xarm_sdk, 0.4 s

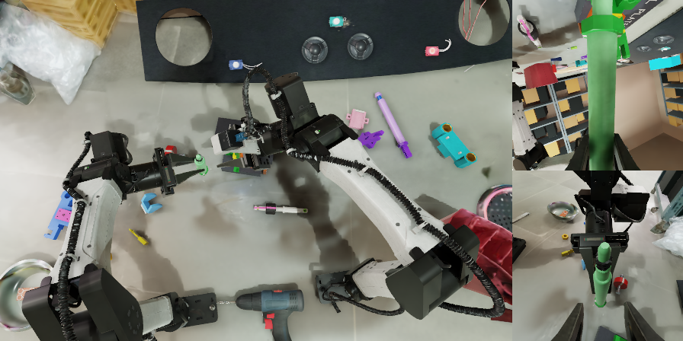R 308 57 276, 1 91 -42, 97 9 23, 38. L 319 117 202, 19 -92 -33, 97 12 23, 22. Camera 87 17 829, 30 -5 -95, -15 -99 0
right.set_servo_cartesian([307.7, 56.7, 275.9, 151.6, -61.8, 121.0])
right.set_gripper_position(344)
left.set_servo_cartesian([319.1, 117.1, 201.7, 145.2, 66.2, 64.6])
left.set_gripper_position(195)

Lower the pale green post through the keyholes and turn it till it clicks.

right.set_servo_cartesian([306.4, 55.8, 273.8, 152.6, -61.8, 120.1])
right.set_gripper_position(338)
left.set_servo_cartesian([315.8, 116.5, 204.1, 146.2, 66.6, 65.4])
left.set_gripper_position(0)
